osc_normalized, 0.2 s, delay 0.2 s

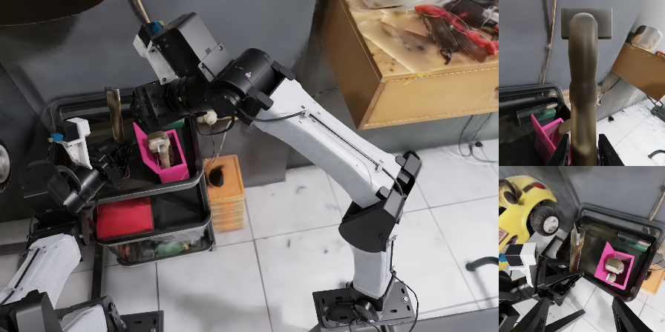R 318 125 359, 46 63 -63, 59 -74 -32, 63. L 338 209 229, 82 -57 -7, -52 -79 33, 29. Camera -121 18 848, 52 -8 -85, -12 -99 2

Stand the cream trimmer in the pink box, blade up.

[-0.002, -0.005, 0.005, 0.000, 0.000, 0.000, -0.36, -0.010, -0.023, -0.021, -0.007, -0.010, -0.027, 1.00]
